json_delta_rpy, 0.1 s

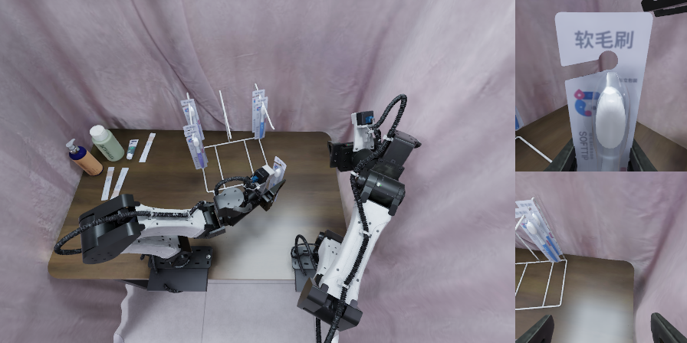R 239 -250 328, 86 18 -47, 18 -98 -3, 79. L 191 -74 216, 68 -74 -4, -74 -68 -1, 41. Camera -183 -11 907, 50 -1 -87, 0 -100 1

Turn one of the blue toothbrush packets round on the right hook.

{"right": {"position": {"x": -0.4, "y": 1.2, "z": 0.7}, "rotation": {"roll": -0.2, "pitch": -0.2, "yaw": 0.3}, "grip": 0.85}, "left": {"position": {"x": 4.9, "y": 0.6, "z": 4.0}, "rotation": {"roll": 0.1, "pitch": 0.0, "yaw": 3.8}, "grip": 0.39}}
